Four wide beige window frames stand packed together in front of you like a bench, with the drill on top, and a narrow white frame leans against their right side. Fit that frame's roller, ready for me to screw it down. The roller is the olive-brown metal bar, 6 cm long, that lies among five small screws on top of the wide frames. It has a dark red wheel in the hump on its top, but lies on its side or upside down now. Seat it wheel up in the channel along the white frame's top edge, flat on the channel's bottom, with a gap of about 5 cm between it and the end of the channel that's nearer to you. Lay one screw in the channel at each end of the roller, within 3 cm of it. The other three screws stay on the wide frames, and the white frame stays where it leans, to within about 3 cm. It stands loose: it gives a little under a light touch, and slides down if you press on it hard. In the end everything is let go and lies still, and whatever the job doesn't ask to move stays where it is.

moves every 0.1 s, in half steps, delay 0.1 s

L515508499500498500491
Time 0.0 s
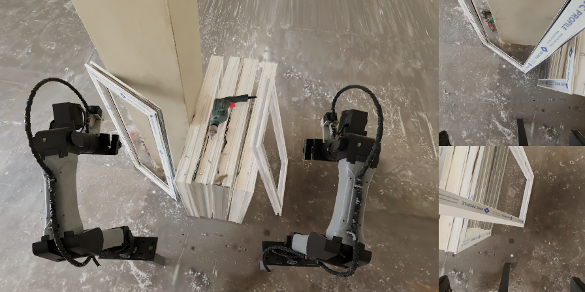C559 R582674349503588547600500494093 L403673355501587549600501496093

L530516497500496500491
L562534493500490500500
L579542491502482499500
L599550489504474500500
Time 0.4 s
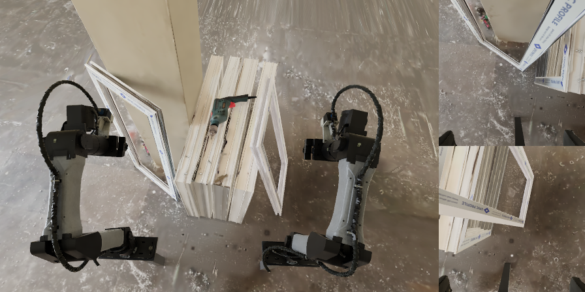C559 R582674349503588547600500494093 L411678355502588547600501494085

L605556492506466499500
L610560497506460499500
L606562501508454498500
L605562504509450500500
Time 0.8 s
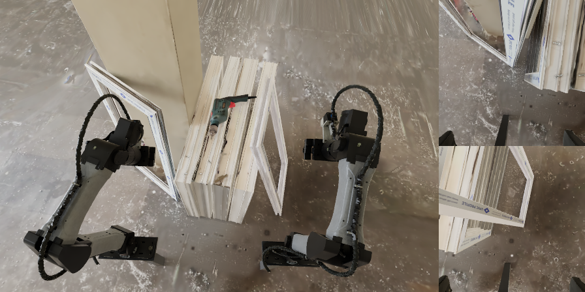C559 R582674349503588547600500494093 L433688351499589546600502497085

L605568504509450500500
L608570502509452500500
L607570500509452500500
L609568499509454500500
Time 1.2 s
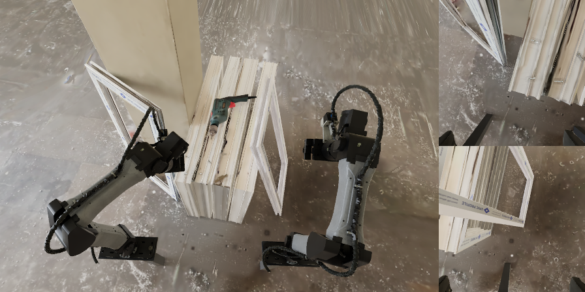C559 R582674349503588547600500494093 L454700350492589545599503512085

L613562502510456497500
L616554503513458495500
L616554500511460496500
L615560498509462500500
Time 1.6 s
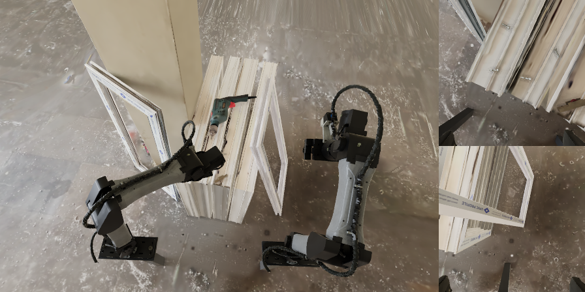C559 R582674349503588547600500494093 L473712349486589544597503525085

L610566497507464501500
L591566496505466504500
L572564495504470507500
L548556496503474510500
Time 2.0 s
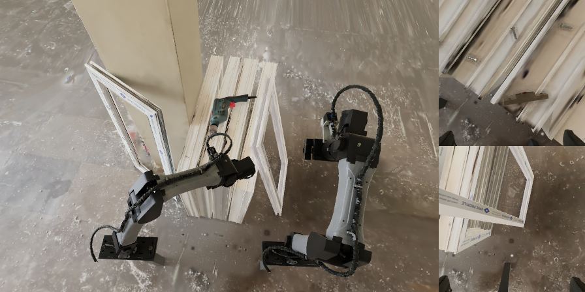C559 R582674349503588547600500494093 L499725349484588544591497540085

L531552499502478512500
L505542502501484513500
L491538505501488515500
L477526504501494515500
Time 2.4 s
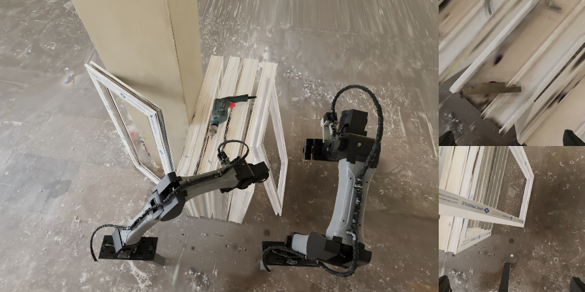C559 R582674349503588547600500494093 L508734350481588543587495548085

L477518504501496513500
L477510504502498512500
L478510501501498513500
L477510499501498513500
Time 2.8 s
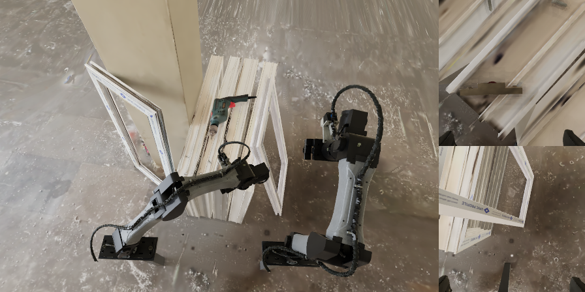C559 R582674349503588547600500494093 L509736350480588542587496549085

L477508499501498513500
L477510499501498513500
L477510499501498513500
L477510499501498513500
L480508497500498512500
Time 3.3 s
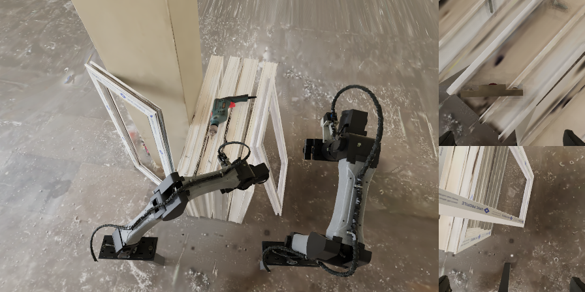C559 R582674349503588547600500494093 L508736350479588543587496550085

L485504497500500509500
L490500499
L496498500
hold
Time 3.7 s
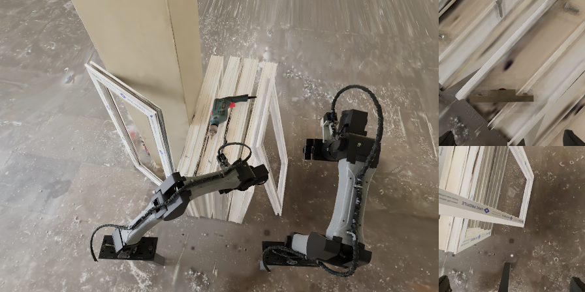C559 R582674349503588547600500494093 L506737350474586543586500550085

hold
hold
L494512506
L490522510499500498500
L488526516
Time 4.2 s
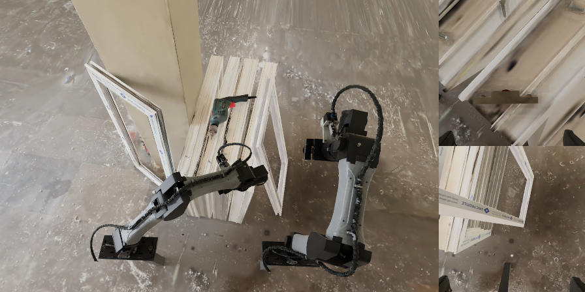C559 R582674349503588547600500494093 L505737350473586543586502550085

L497516524501498493500
L507502521503500489500
L511498519503500489500
L508500514501500490500
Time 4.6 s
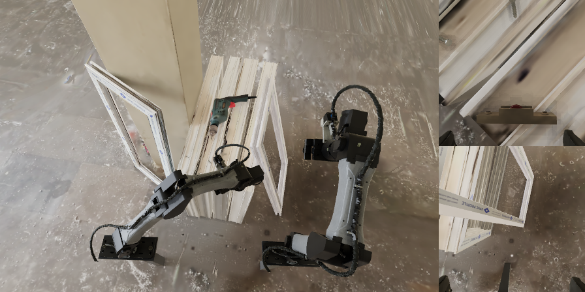C559 R582674349503588547600500494093 L501743352470586541586505551085

L507500517501500490500
L505502518501500490500
L504502516502500492500
L508498514501500490500
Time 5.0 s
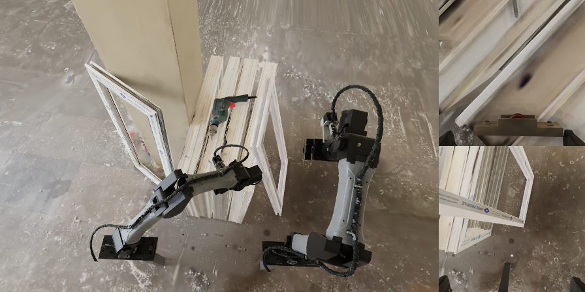C559 R582674349503588547600500494093 L500745353470586542586504552085

L508496511501502490500
L508496510500500491500
L508494510500500491500
L507494508498500492500
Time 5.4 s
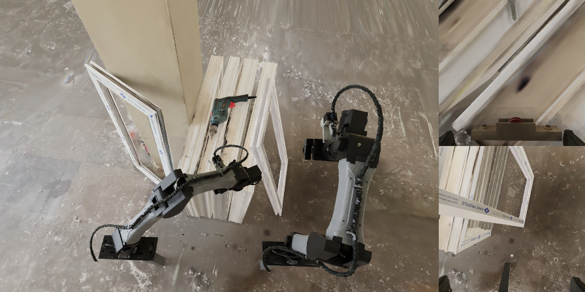C559 R582674349503588547600500494093 L500746353471586543586503551085

L507494508498500492500
L507494508498500492500
L507494505499500494500
L507494501
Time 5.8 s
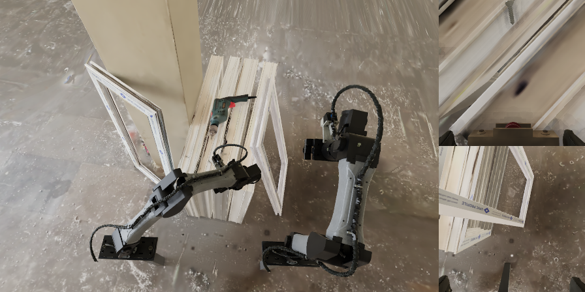C559 R582674349503588547600500494093 L501746354472586543586502552085

L507494496
L507494496
L505494497
L504494498
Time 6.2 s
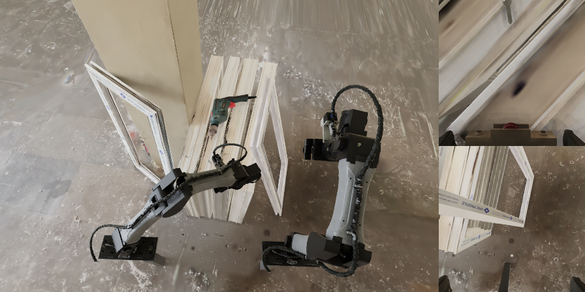C559 R582674349503588547600500494093 L501746354473587542586502551085

L502494499
L503494501
L501494502
L501496502
L500496500
L500496500
hold
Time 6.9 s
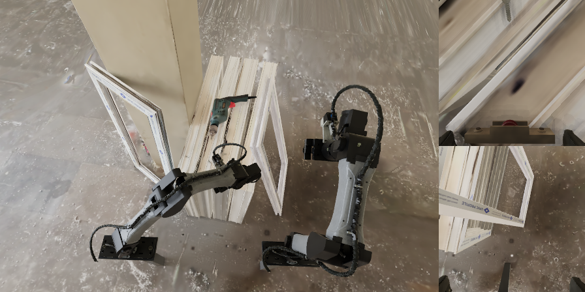C559 R582674349503588547600500494093 L501745354474587542586501551085

hold
hold
hold
R492502502499498503460 L498500501500500500471
R484502504497496504460 L498500501500500500471
